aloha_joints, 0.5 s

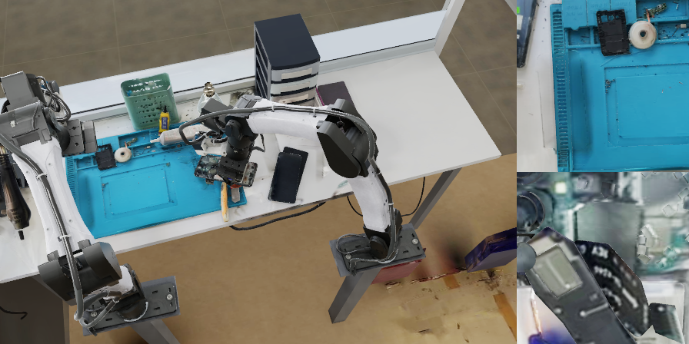R joints 47 118 94 -59 -3 -15, 280 8 64, 4 14 -99, 88 -47 -3, 75. L joints 11 77 99 -84 5 12, 273 349 306, 48 1 -88, -2 -100 -2, 92. Camera -341 85 1106, 50 -11 -86, -23 -97 0
[0.198, 1.338, 1.720, -1.472, 0.093, 0.205, 1.00, 0.823, 2.062, 1.637, -1.021, -0.053, -0.255, 0.82]

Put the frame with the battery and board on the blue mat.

[0.198, 1.338, 1.720, -1.472, 0.093, 0.205, 1.00, 1.000, 2.373, 2.223, -1.276, 0.108, 0.783, 0.70]
